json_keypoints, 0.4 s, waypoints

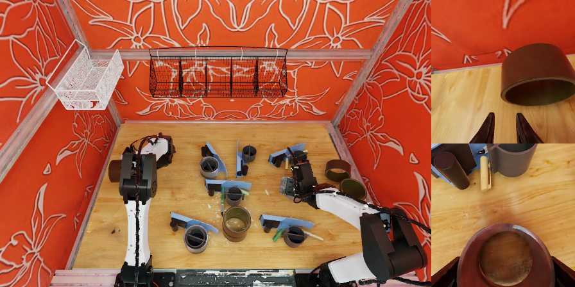R 345 -263 48, 58 -14 -80, -24 -97 0, 92. L 383 426 71, -16 88 -45, 97 5 -25, 25. Camera -126 68 894, 64 0 -77, 0 -100 0
{"right": {"points": [275.6, -246.3, 144.7, 358.2, -208.8, 48.2, 331.5, -317.4, 48.0]}, "left": {"points": [402.9, 320.9, 125.1, 404.9, 427.6, 65.8, 361.5, 425.2, 77.0]}}

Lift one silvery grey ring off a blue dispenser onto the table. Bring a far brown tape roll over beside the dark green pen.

{"right": {"points": [254.7, -246.6, 174.1, 338.5, -208.5, 78.7, 311.2, -317.8, 77.5]}, "left": {"points": [401.1, 320.6, 124.8, 404.8, 427.4, 65.6, 360.3, 425.4, 77.0]}}
